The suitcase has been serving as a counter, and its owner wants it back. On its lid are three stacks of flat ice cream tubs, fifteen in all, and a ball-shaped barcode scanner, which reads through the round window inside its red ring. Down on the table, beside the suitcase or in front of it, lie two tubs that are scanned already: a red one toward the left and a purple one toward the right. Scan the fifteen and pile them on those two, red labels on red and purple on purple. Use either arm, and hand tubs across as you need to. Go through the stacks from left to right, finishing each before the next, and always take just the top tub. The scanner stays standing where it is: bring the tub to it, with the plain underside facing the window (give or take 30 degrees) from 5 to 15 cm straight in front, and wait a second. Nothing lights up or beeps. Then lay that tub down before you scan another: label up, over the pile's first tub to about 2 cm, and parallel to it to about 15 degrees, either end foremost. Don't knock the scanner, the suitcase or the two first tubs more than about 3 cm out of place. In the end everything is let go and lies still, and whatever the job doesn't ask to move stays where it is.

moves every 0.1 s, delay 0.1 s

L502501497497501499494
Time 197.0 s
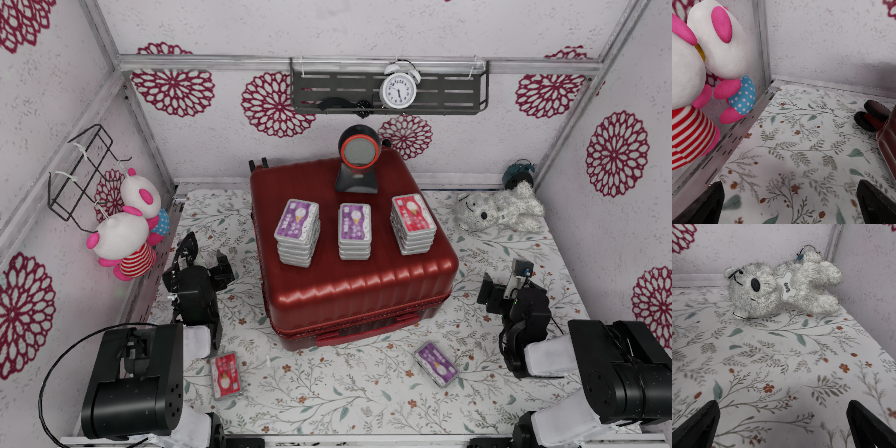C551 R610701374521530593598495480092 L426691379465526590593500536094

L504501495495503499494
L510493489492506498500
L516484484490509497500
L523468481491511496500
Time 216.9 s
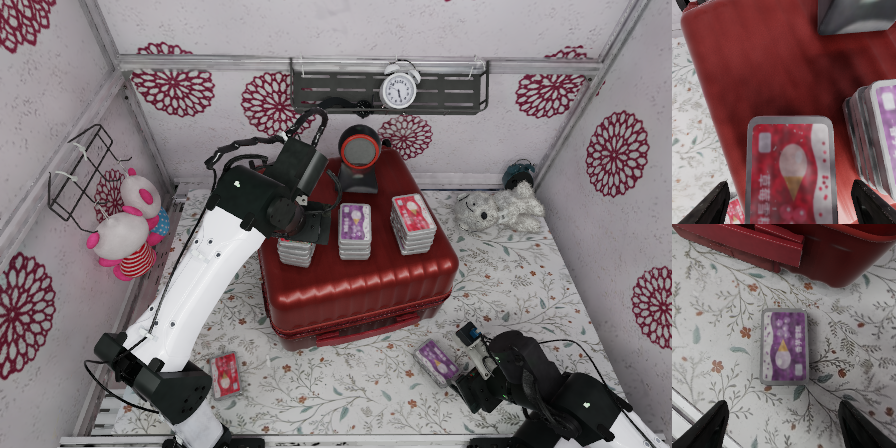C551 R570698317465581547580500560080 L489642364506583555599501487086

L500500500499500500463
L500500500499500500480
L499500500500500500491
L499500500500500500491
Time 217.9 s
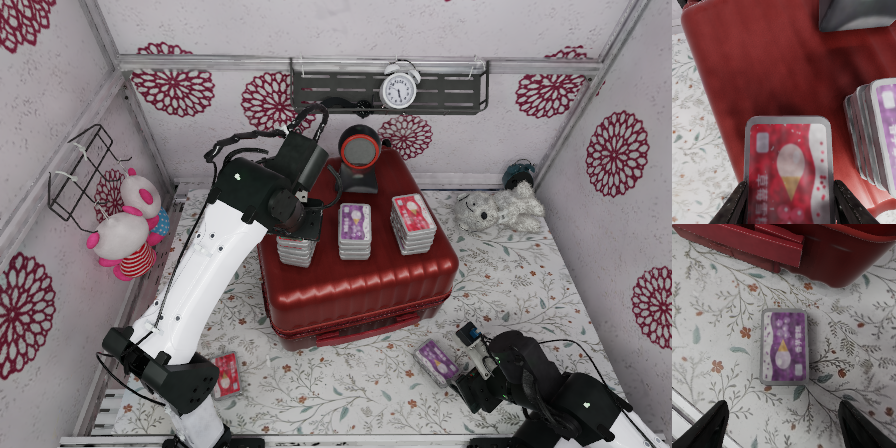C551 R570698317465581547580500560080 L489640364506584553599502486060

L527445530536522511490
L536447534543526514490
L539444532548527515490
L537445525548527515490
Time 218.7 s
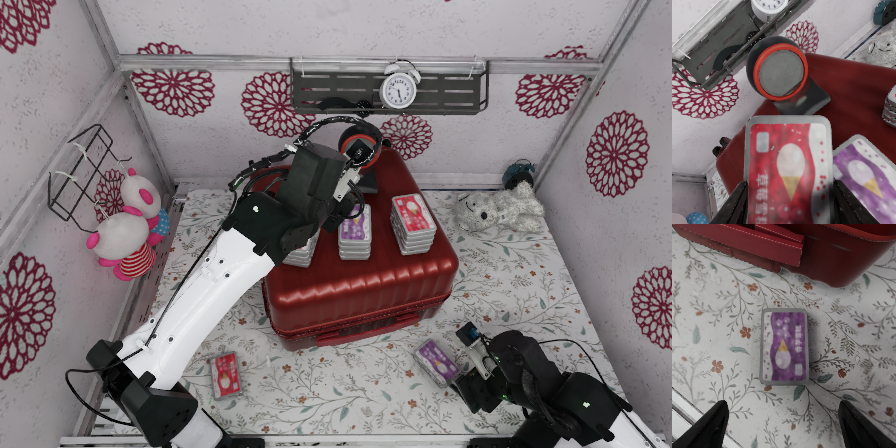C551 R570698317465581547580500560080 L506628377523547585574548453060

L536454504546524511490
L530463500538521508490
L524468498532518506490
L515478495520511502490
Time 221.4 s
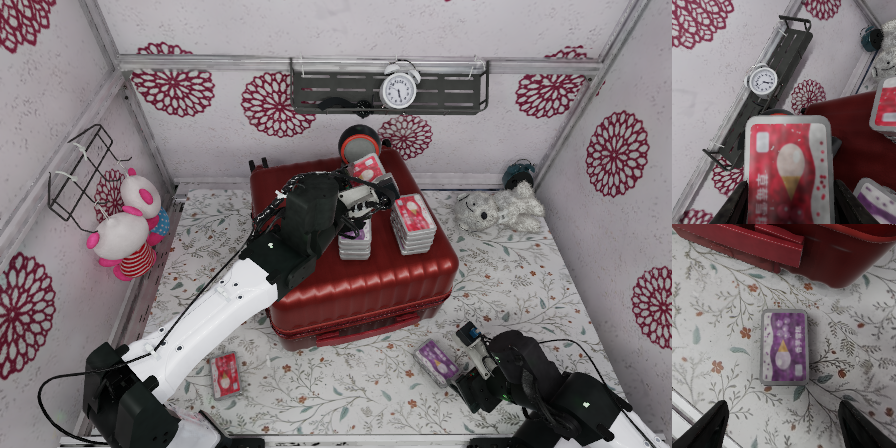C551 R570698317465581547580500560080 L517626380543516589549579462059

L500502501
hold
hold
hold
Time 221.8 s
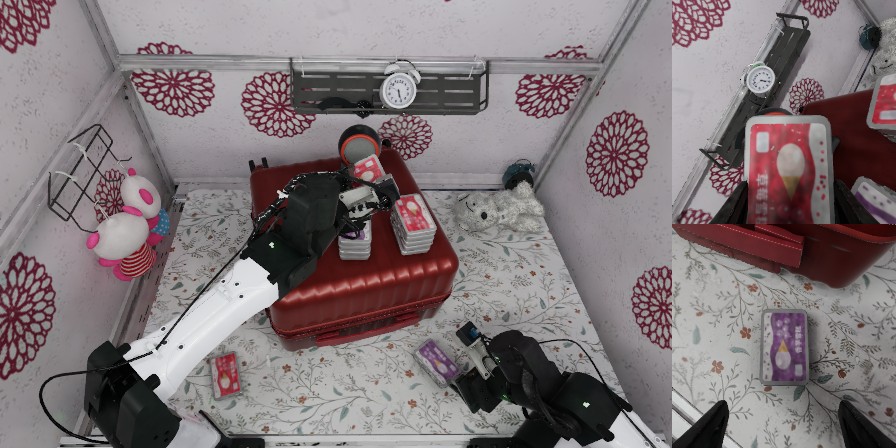C551 R570698317465581547580500560080 L517627380543517589548579461059

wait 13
L492501497497498499490
L485504493494495498490
L464506482488488494490
L445505471484482491490
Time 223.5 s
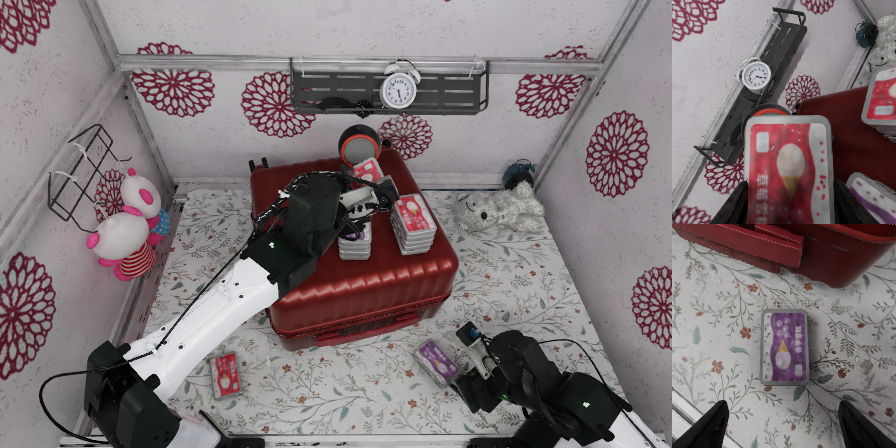C551 R570698317465581547580500560080 L516629379542521588549577459059

L425504459482476487490
L415508453480473485490
L411519453479471484490
L413528454478471484490
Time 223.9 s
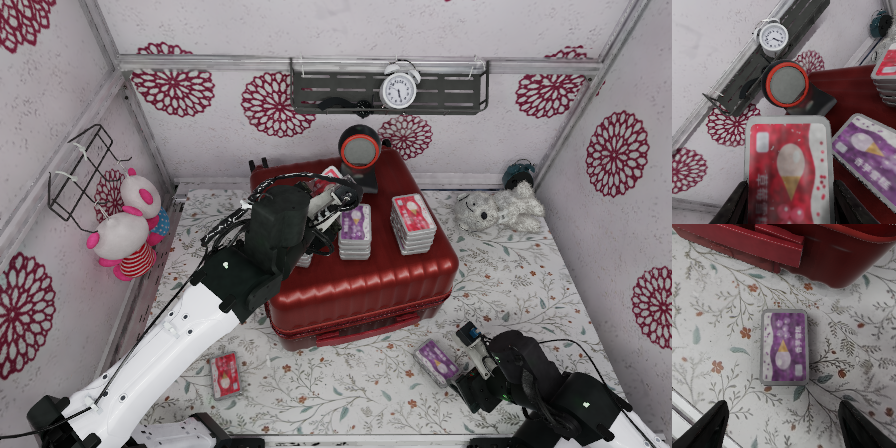C551 R570698317465581547580500560080 L497625367529528592567562460059

L420540456478471484490
L426547457479471483490
L435558459480471483490
L441565460481470483490
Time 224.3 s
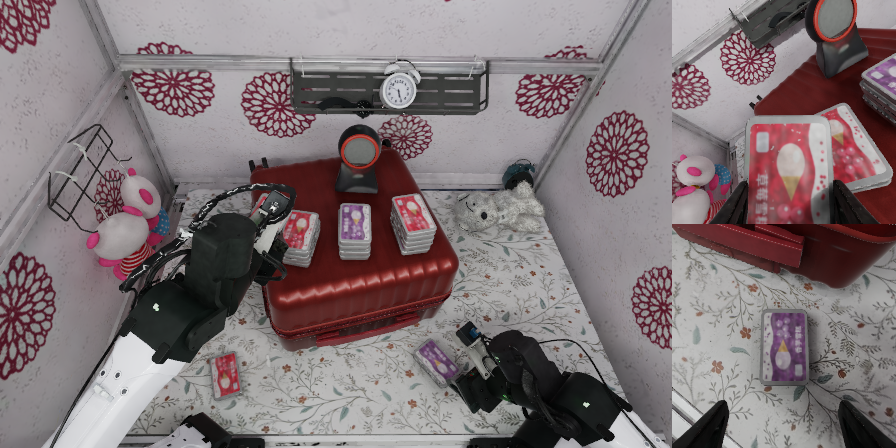C551 R570698317465581547580500560080 L473632353510540591587541472059

L450572462481471483490
L457576464481471483490
L464580464481472484490
L469581464482473484490
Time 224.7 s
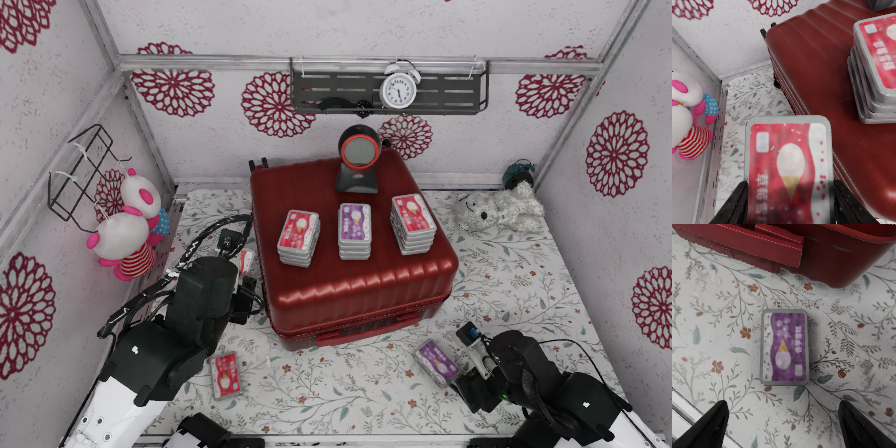C551 R570698317465581547580500560080 L459652341496555583597520491059

L473582464482474485490
L475582464482474485490
L480581466484476486490
L484581468485478486490
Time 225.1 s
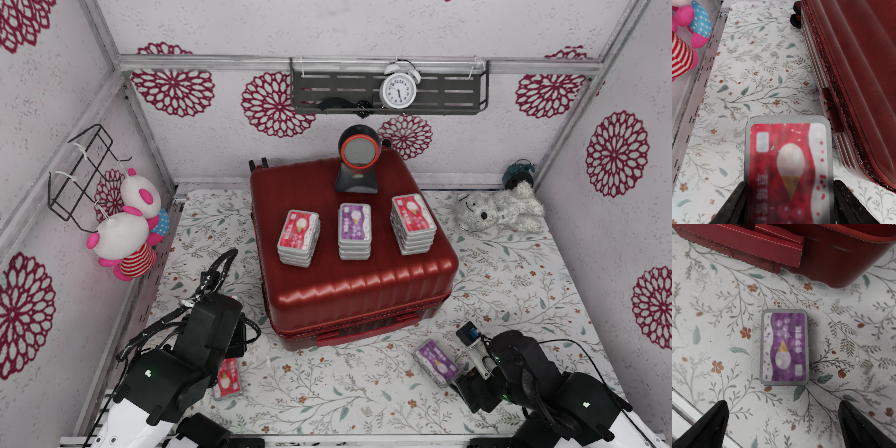C551 R570698317465581547580500560080 L452677331487570570599505513059

L488574474488482489490
L491565480491486492490
L495550489495491495490
L496540494498495497490
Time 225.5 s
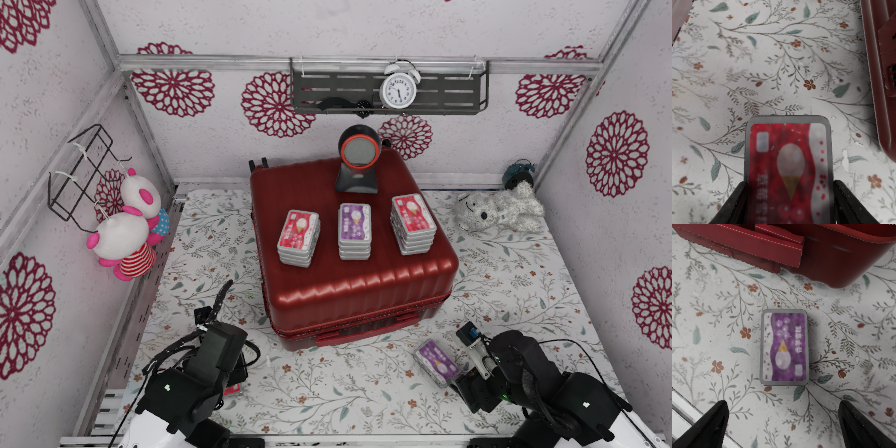C551 R570698317465581547580500560080 L449700323484580557596499529059

L496530497499497499490
L496526498
L496521497499499501490
L496518496498500502490
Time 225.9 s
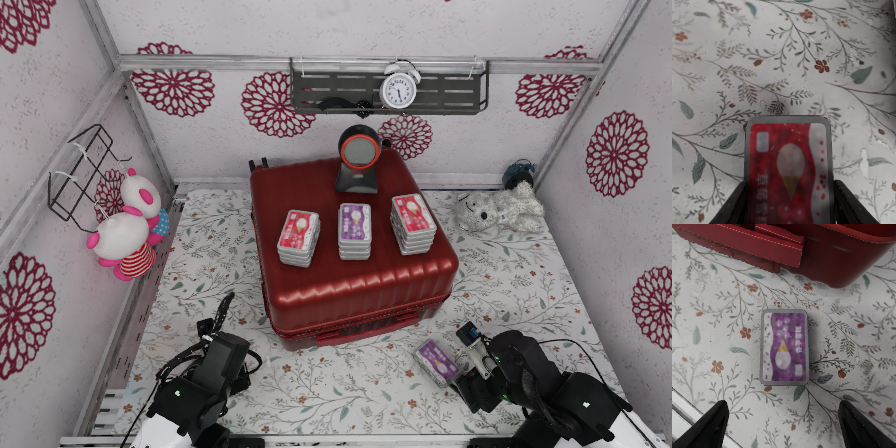C551 R570698317465581547580500560080 L448709322484582555595498531059

L495515495498500502490
L495514494497500503490
L494512493497500503490
L495509494497500503490
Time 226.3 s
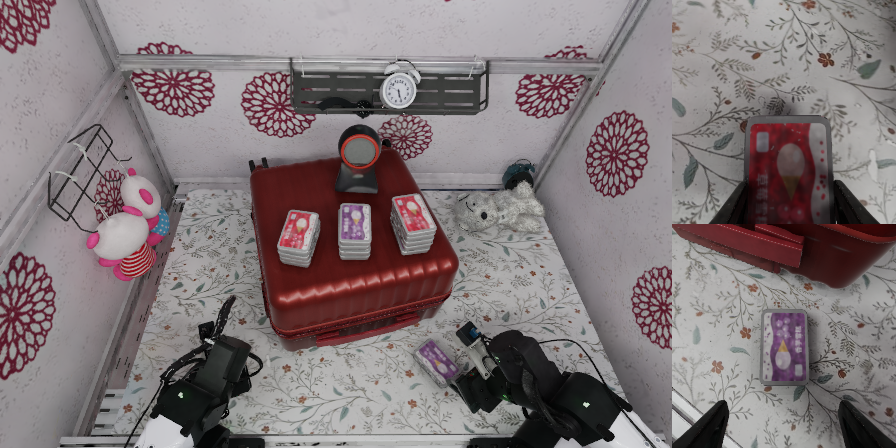C551 R570698317465581547580500560080 L448712322484582555595498531059

L495508494497500503490
L495508494497500503490
L495508494497499503490
L495508494497500503490
L495507495498499502490
L495505496
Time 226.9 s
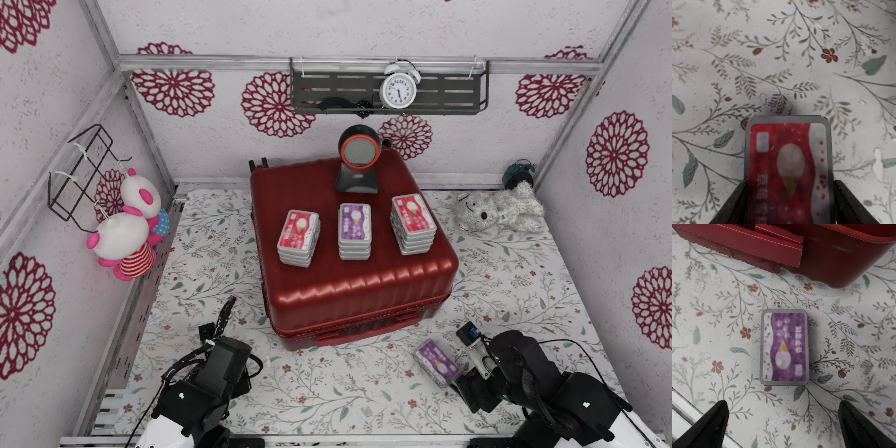C551 R570698317465581547580500560080 L448714321483583554595498531059

L497502497
L497500499
L497500499
L498500499
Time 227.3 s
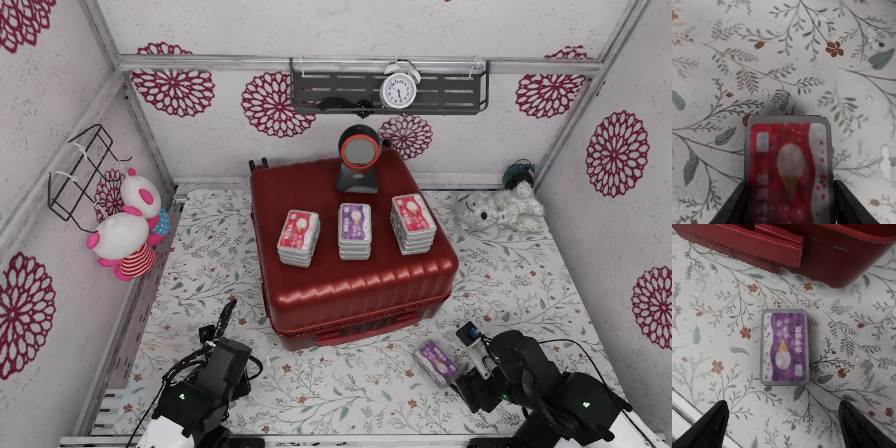C551 R570698317465581547580500560080 L448714320483583553595499531059

L498500499
hold
hold
hold
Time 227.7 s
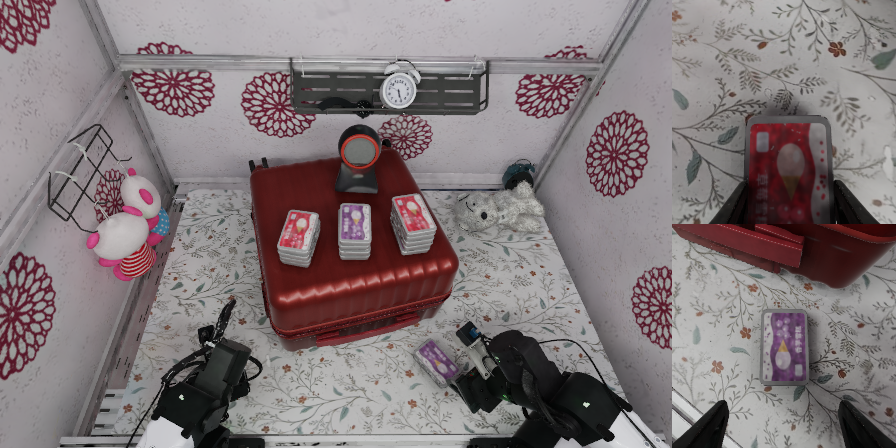C551 R570698317465581547580500560080 L447714320482583553595500532059

hold
L500500501500501500522
L500500501500501500522
L501500501500501500515
L502500500
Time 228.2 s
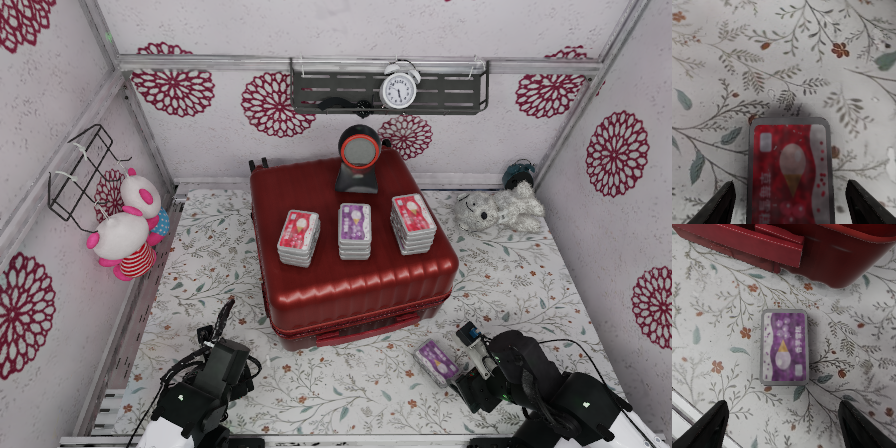C551 R570698317465581547580500560080 L446714320481583553595501532079

L502500500
hold
L500497494497500501509
L500497494497500501509
L499497495498499501506
L499495498
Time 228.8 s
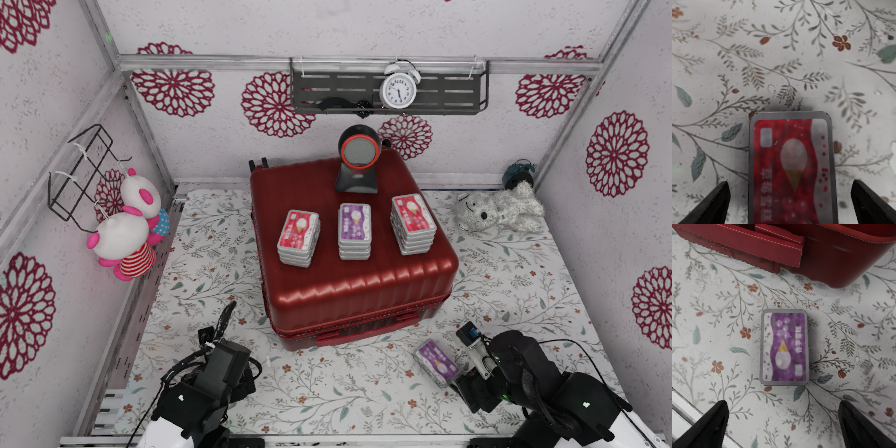C551 R570698317465581547580500560080 L446715319481584552595502531086

L499494500
L500494501
L500493501
L500494501
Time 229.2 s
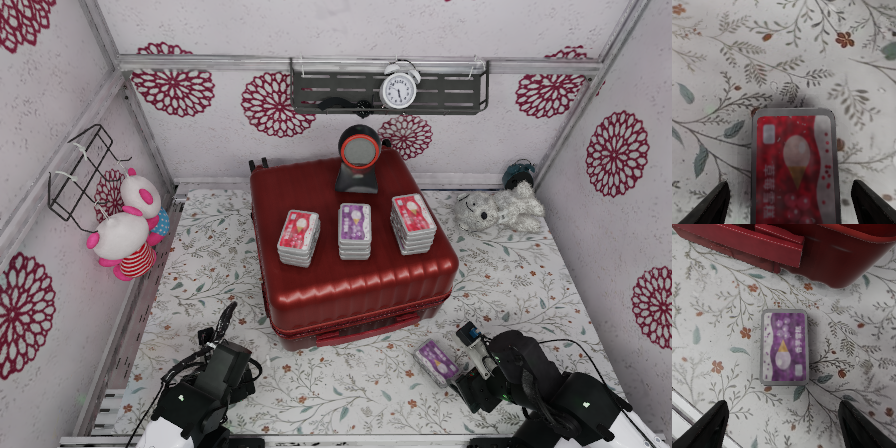C551 R570698317465581547580500560080 L446715319481584551595503532086

L499497500
hold
hold
hold
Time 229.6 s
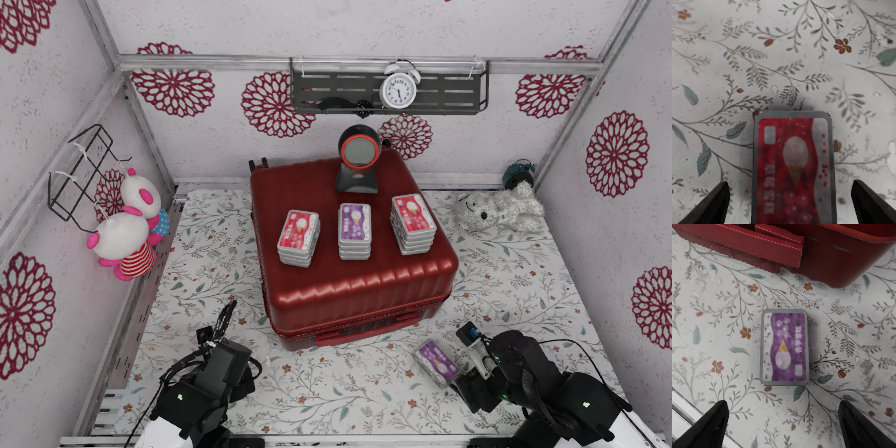C551 R570698317465581547580500560080 L446714319480583552595502532086

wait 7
L501493503
L502487506
L503469508497502501500
L504456508495504502500
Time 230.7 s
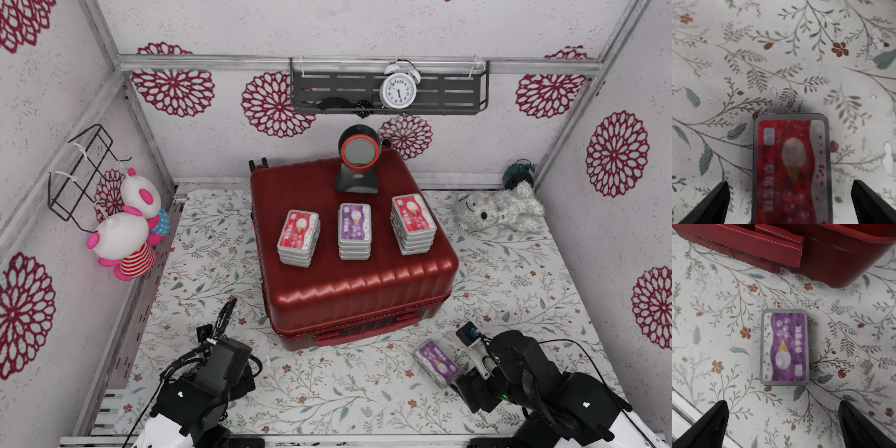C551 R570698317465581547580500560080 L447711320480584551595503533086

L507441509494507501500
L510435507493511501500
L511431507494512500500
L513430506495514499500
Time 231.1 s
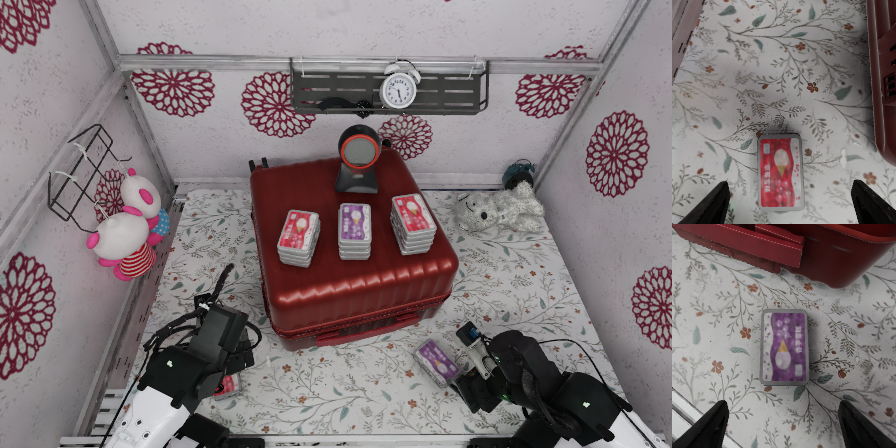C551 R570698317465581547580500560080 L449689326481584552596504528086

L516432507496514498500
L520433509496515498500
L528437514497515497500
L535440519497515497500
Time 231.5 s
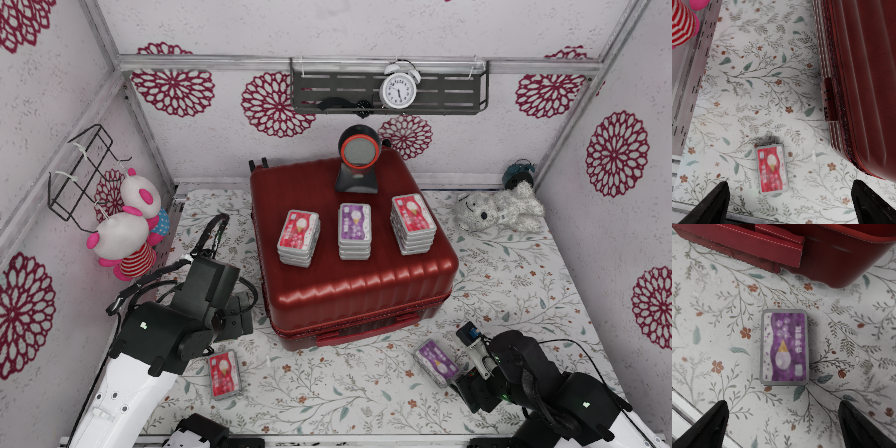C551 R570698317465581547580500560080 L454663332489583555598502518086

L544447523498516498500
L550451527498517498500
L554462532499517499500
L556470538499516500500
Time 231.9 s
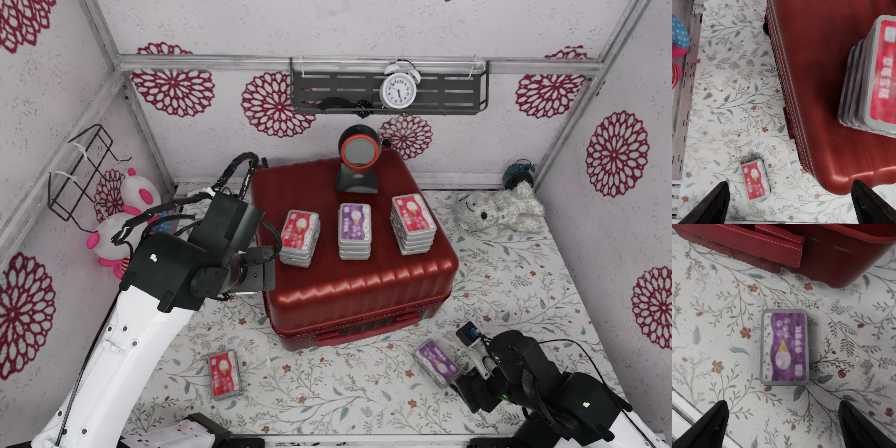C551 R570698317465581547580500560080 L468643344498582557600500503086

L551482536500514501500
L547491535500512501500
L533499524499509501500
L524500516500506500500
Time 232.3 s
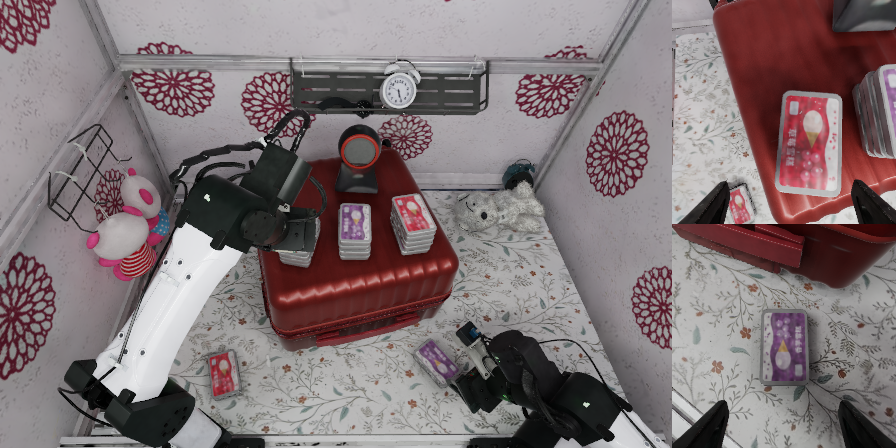C551 R570698317465581547580500560080 L484637358504581558600501491086

L513499505500505499500
L508498499500504499500
L506498498500503499500
L506499498500503499500
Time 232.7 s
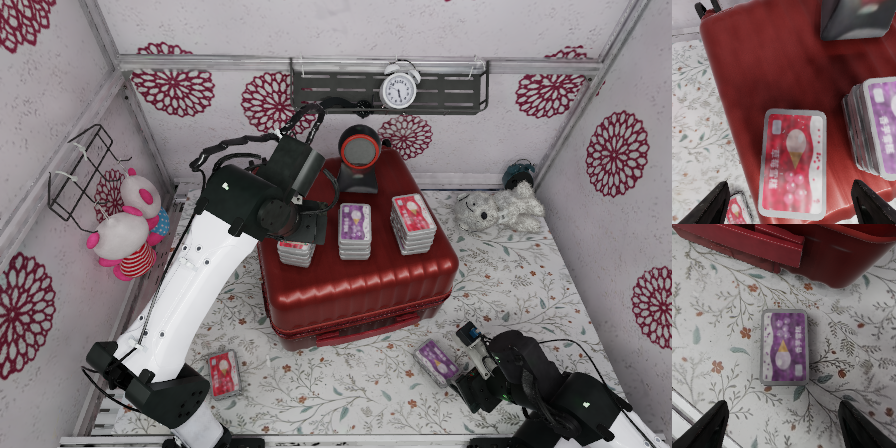C551 R570698317465581547580500560080 L487637361505581558599502489086

L506500499499503499500
L505501499499503499500
L505501499
L504501499
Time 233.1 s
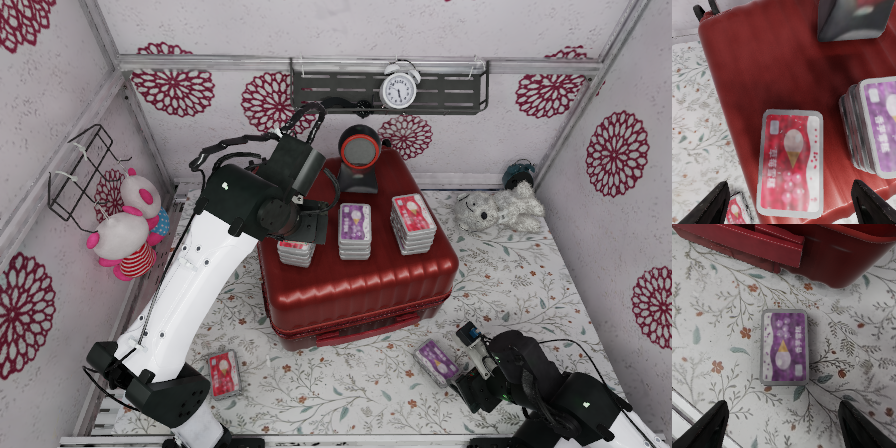C551 R570698317465581547580500560080 L488636361506581558599502488086

L503501499
L502501500
hold
hold
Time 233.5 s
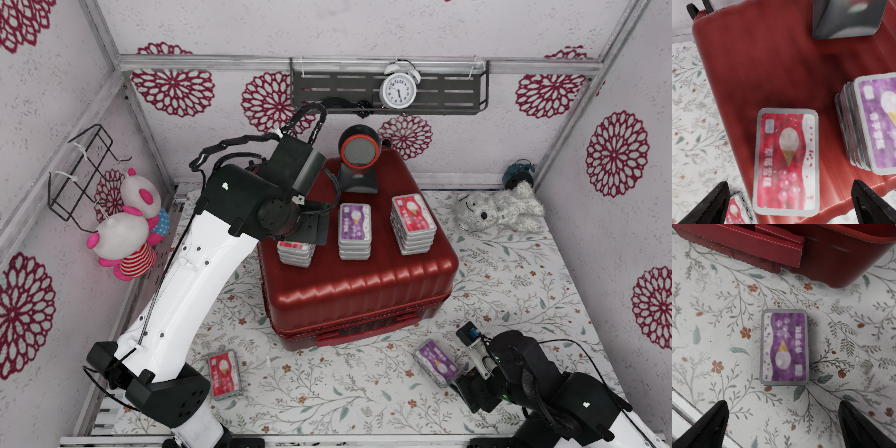C551 R570698317465581547580500560080 L489637361507582557599501486086

hold
hold
L499505498498502500500
L498509495496504500500
L499514499495505500500
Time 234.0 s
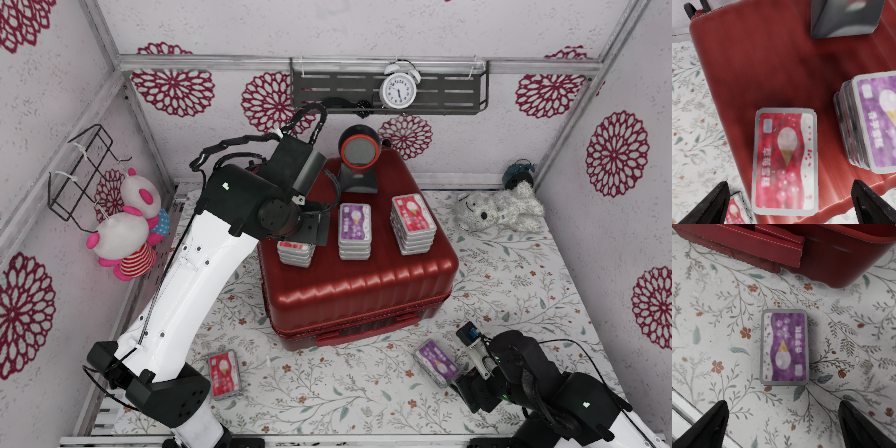C551 R570698317465581547580500560080 L489637360508582556599501485086

L500515503497505499500
L498511510499501498500
L497508513501499499500
L497503512503498498500
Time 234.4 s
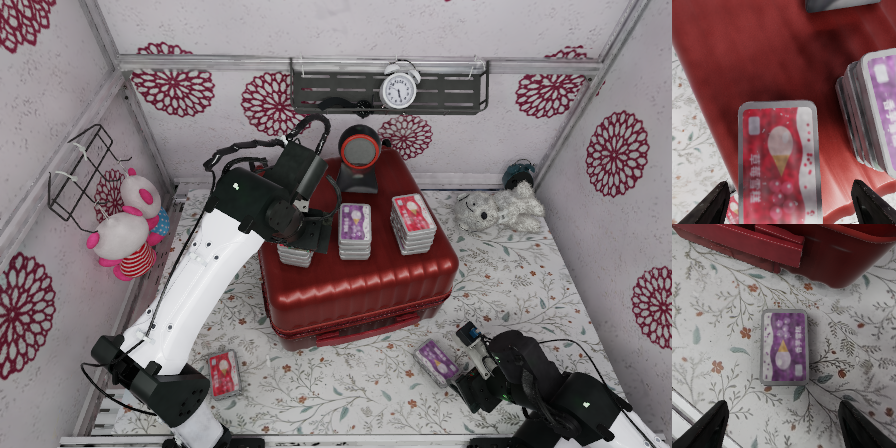C551 R570698317465581547580500560080 L490643361509586551598501480086

L497506511502498499500
L495508508500498500500
L494505506
L495503504
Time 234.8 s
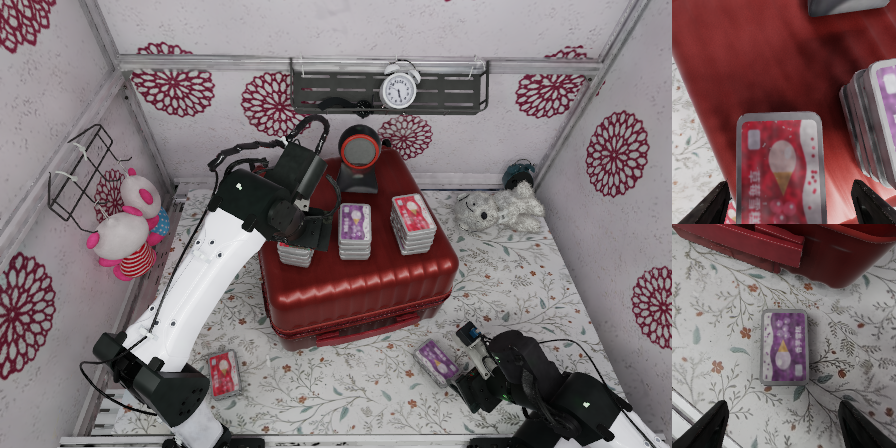C551 R570698317465581547580500560080 L490645363509585551598501481086

L495502503
L495499502
L495499502
L495499502
L495499502
L496499501
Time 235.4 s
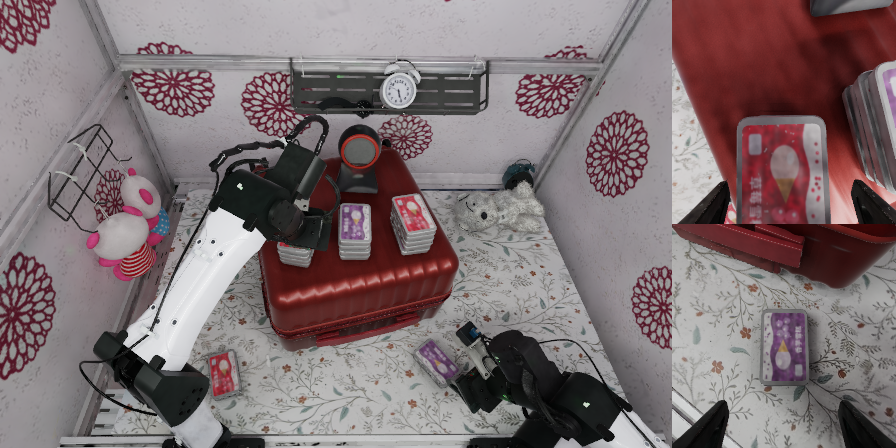C551 R570698317465581547580500560080 L490646364509585551598501481086

L497499500
L498498499
L499497499
L499496499
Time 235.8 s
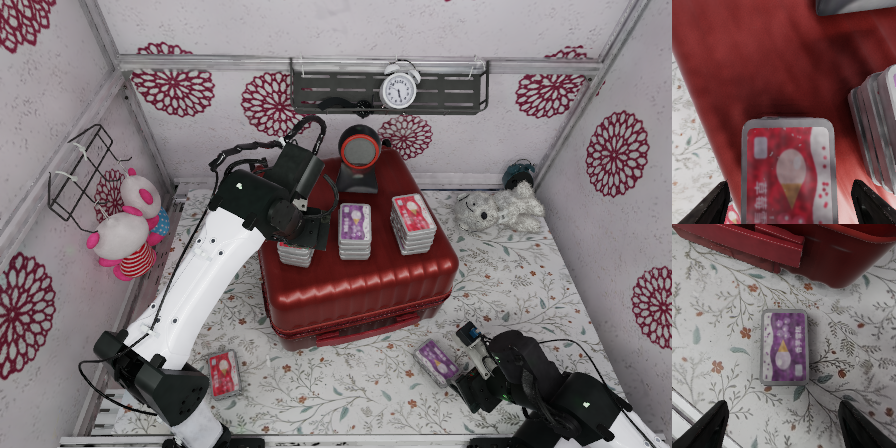C551 R570698317465581547580500560080 L489647364509586551598501482086

L499496499
L500497499
L500498499
hold
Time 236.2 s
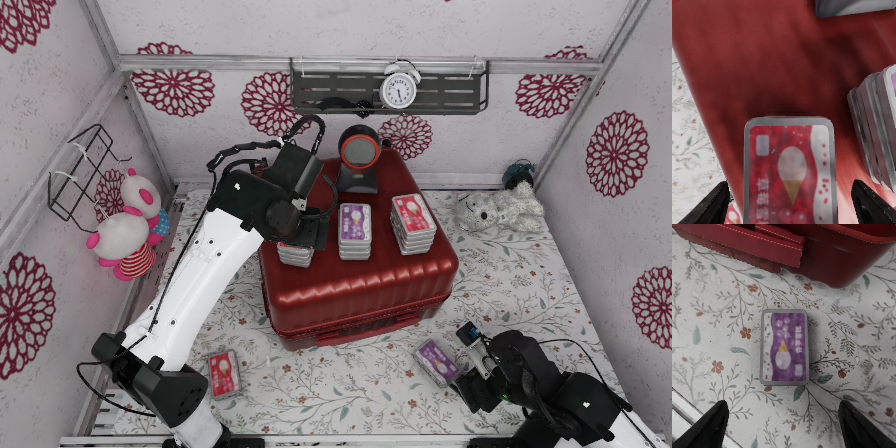C551 R570698317465581547580500560080 L489646364509585551598501482086

hold
hold
L500500500499499501463
L500500500499499501463
L500500500500499501480
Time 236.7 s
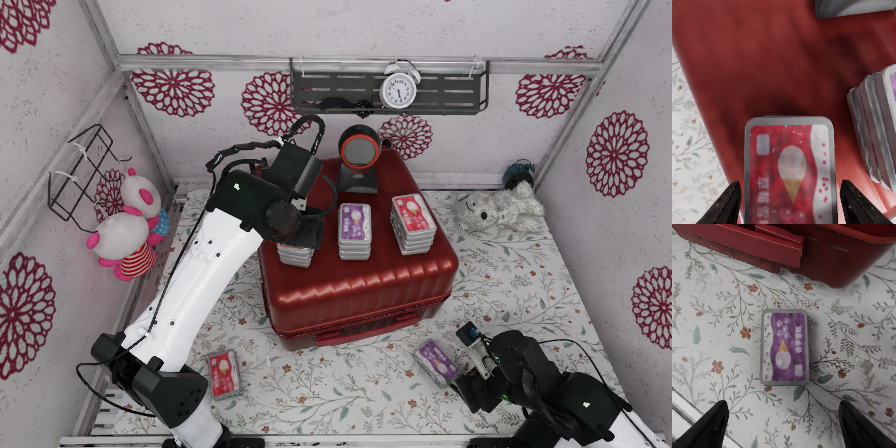C551 R570698317465581547580500560080 L489646364509585552598500482065

L500502501499500501491
L501502501499500501491
L501502501499500501491
L499500498497499501490
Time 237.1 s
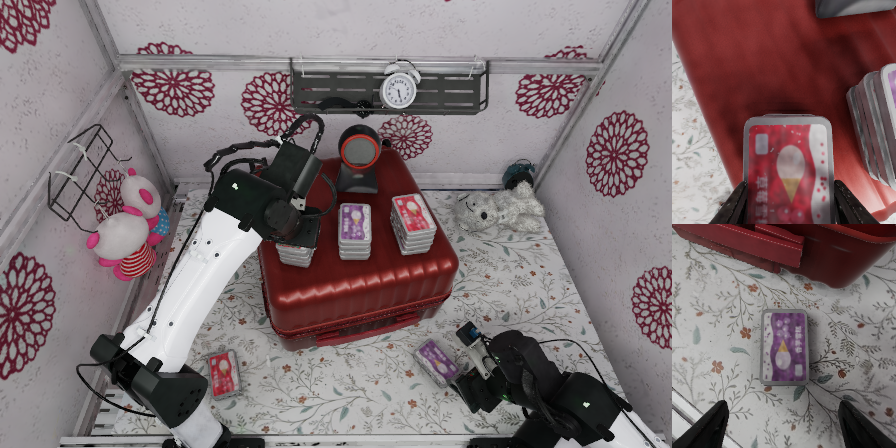C551 R570698317465581547580500560080 L489645364509585551598501482059

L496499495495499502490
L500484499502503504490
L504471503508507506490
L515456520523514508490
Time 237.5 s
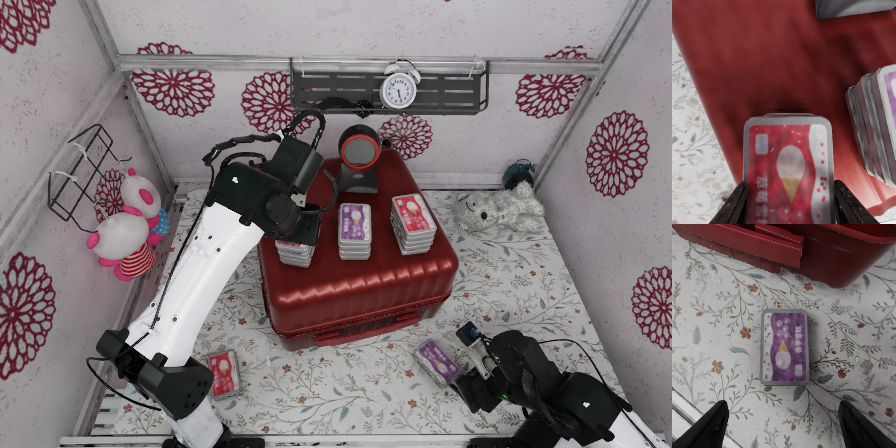C551 R570698317465581547580500560080 L489642364508585551598502482059

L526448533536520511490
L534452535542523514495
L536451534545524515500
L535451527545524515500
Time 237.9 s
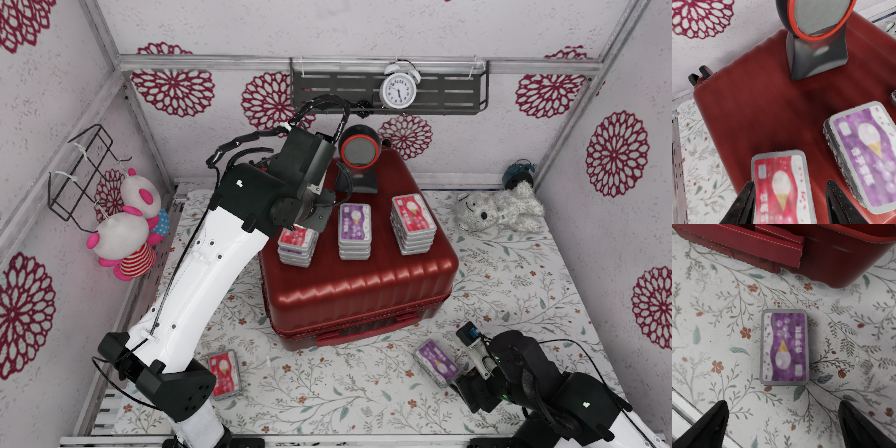C551 R570698317465581547580500560080 L497632371513569571592519465050

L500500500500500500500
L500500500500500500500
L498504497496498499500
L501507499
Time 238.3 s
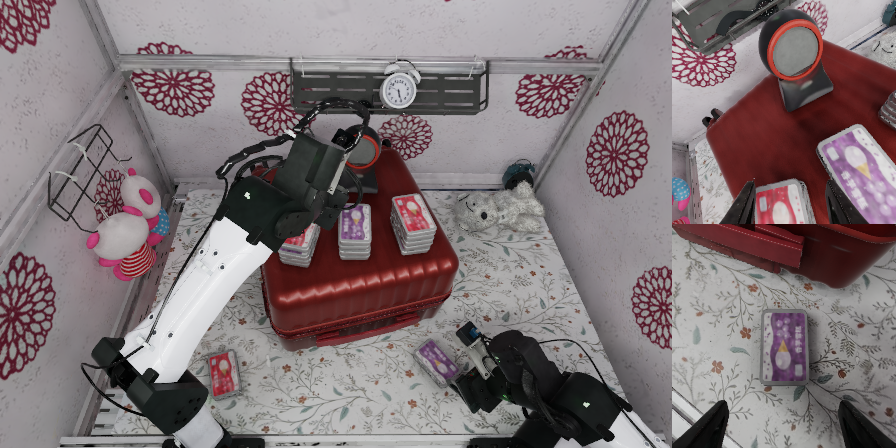C551 R570698317465581547580500560080 L501628374517559579587529460050

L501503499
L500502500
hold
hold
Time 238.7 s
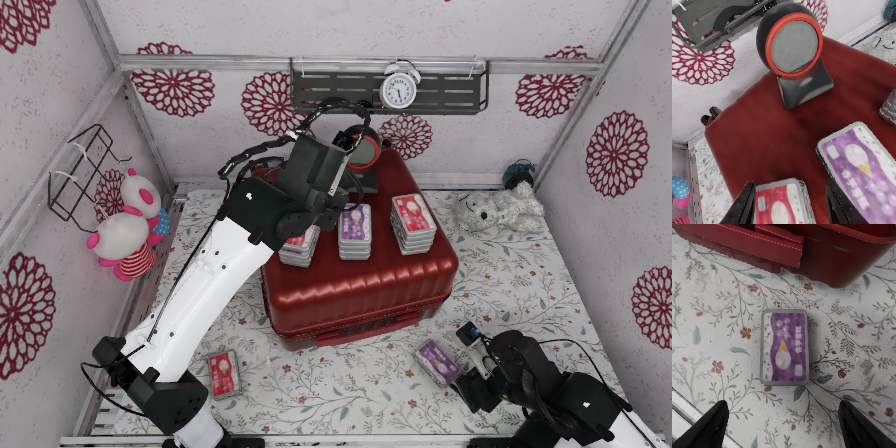C551 R570698317465581547580500560080 L501629374516560578587529460050

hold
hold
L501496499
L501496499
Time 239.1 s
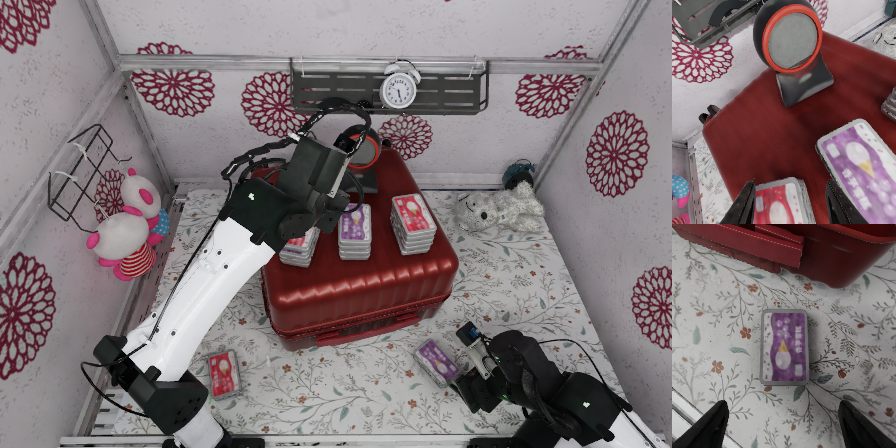C551 R570698317465581547580500560080 L501630374516561578586530459050

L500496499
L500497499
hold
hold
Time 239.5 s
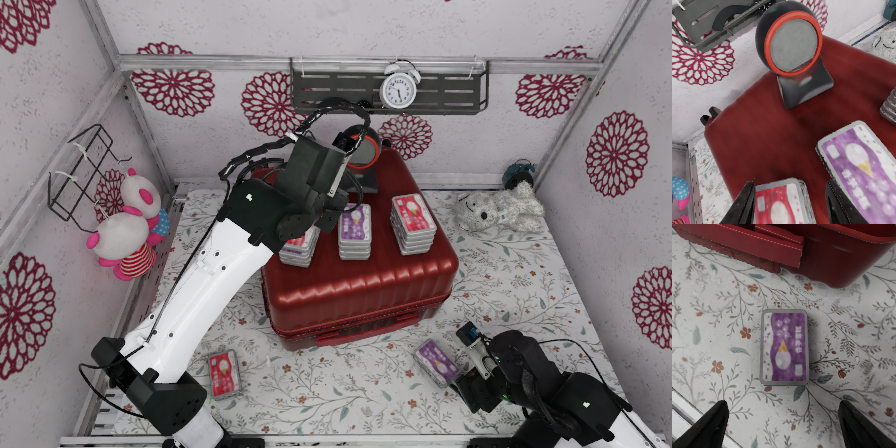C551 R570698317465581547580500560080 L501629373516560578586530459050

hold
hold
L495505496496497499538
L490510492492495497538
L482519479483489494520
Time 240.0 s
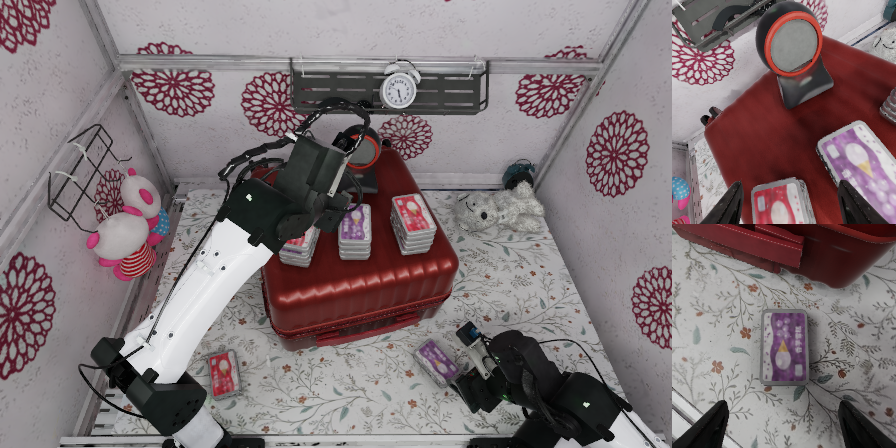C551 R570698317465581547580500560080 L501629373516560578587529460077

L474525468476484492500
L467525460471479489500
L464524456469476488500
L469519463474478489500
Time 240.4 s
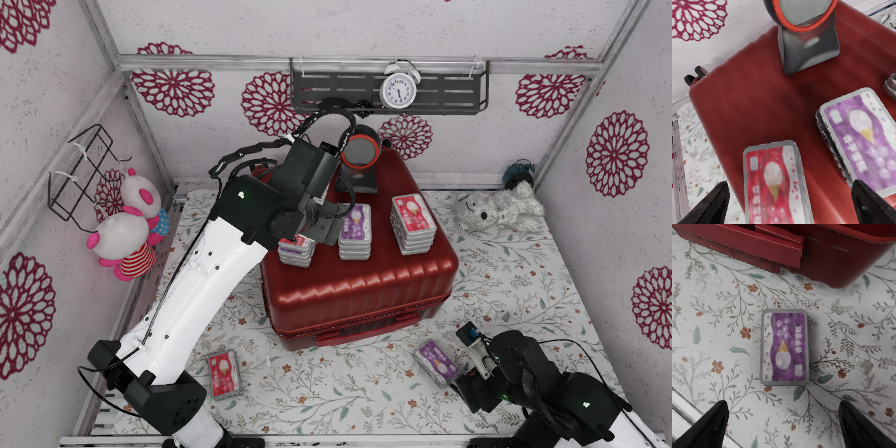C551 R570698317465581547580500560080 L495635366512573567593515467087

L476515471479482491500
L485507484488488494500
L490500494494492496500
L494499498497495497500
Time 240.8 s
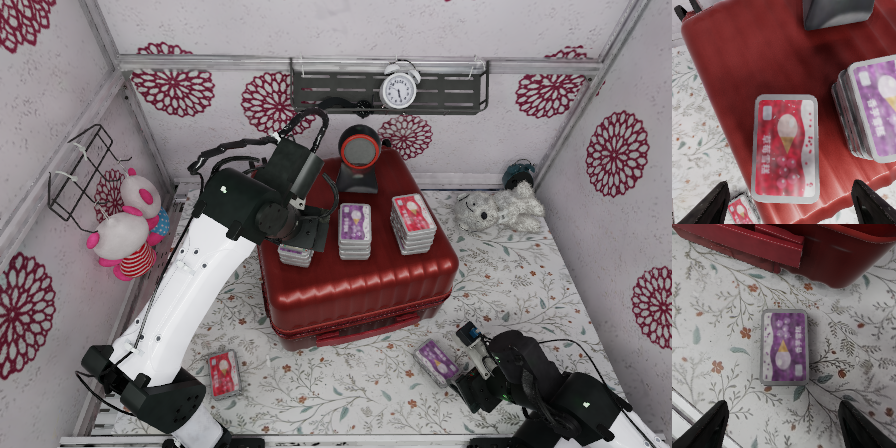C551 R570698317465581547580500560080 L489638359509583556598503479087

L495500499498496498500
L496503499497497499500
L496503499497497500500
L496503499498497500500
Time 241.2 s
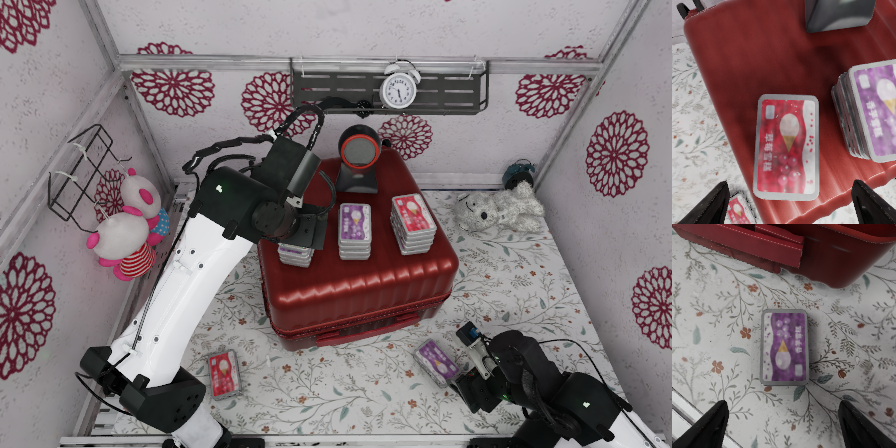C551 R570698317465581547580500560080 L489637359510582556598501481087

L496502499498497500500
L496502499498498500500
L497502499
L499501500
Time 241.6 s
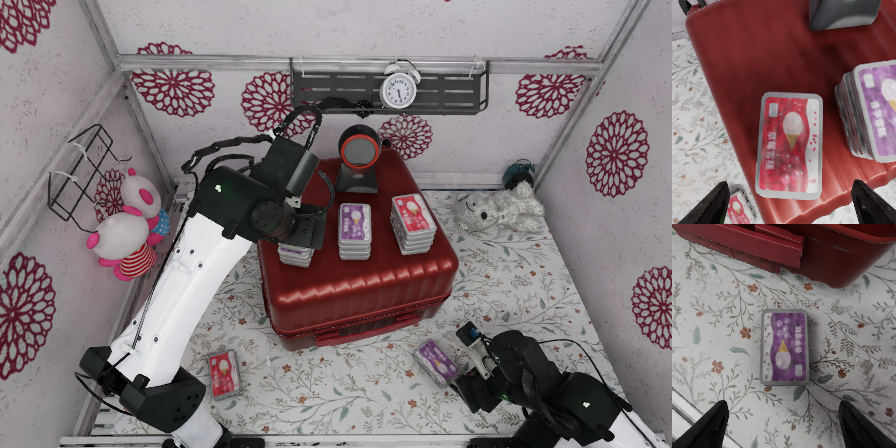C551 R570698317465581547580500560080 L488637359509583555598500483087

hold
hold
L501502501
L501503501
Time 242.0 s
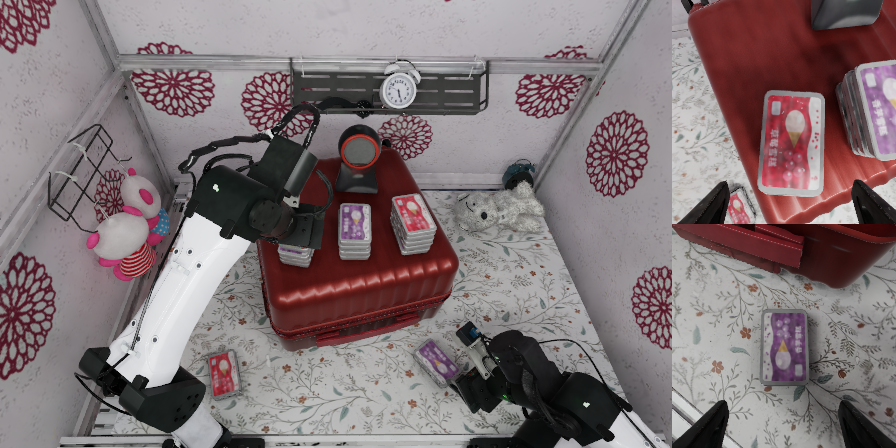C551 R570698317465581547580500560080 L487637359509583555599500483087

L501502501
L501502501
L505502508501504500500
L509500514504507499500
L510505520504508499500
L511509523504508499500
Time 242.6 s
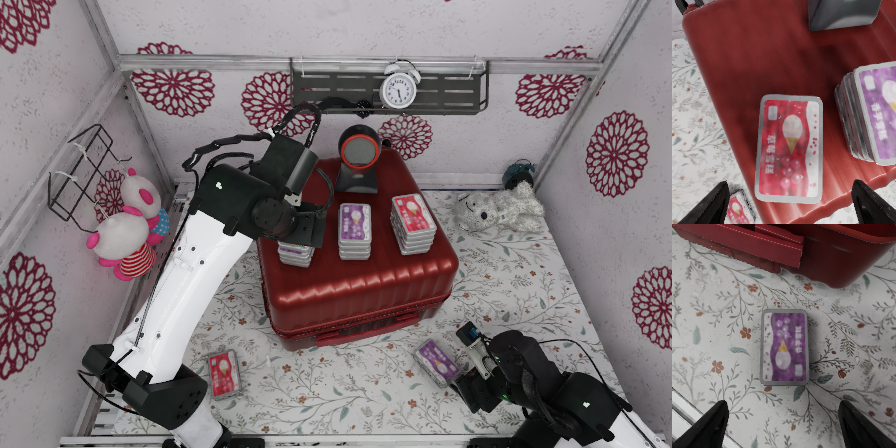C551 R570698317465581547580500560080 L488637361511583555598500481087

L508516518501506500500
L505518513499503501500
L503515508
L502512506499501501500
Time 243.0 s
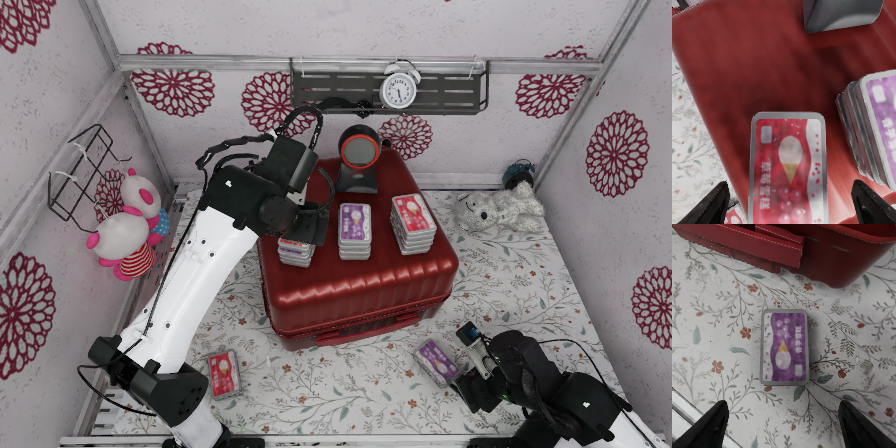C551 R570698317465581547580500560080 L489643365512584553598500478087

L501509505
L500507503499501501500
L500506503
L500504502
